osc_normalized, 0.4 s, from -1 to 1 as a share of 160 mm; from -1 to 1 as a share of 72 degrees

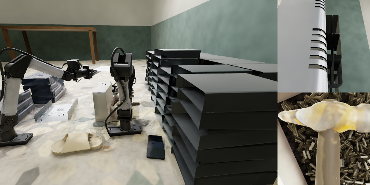R 205 -322 89, 7 19 -98, 88 -47 -2, 37. L 428 -100 290, 79 -62 -3, 3 -2 100, 3. Camera -682 -289 514, 92 -14 -36, -15 -99 0

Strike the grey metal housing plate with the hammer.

[0.001, 0.003, -0.028, 0.000, 0.000, 0.000, 0.21, 0.000, 0.000, 0.000, 0.000, 0.000, 0.000, 1.00]
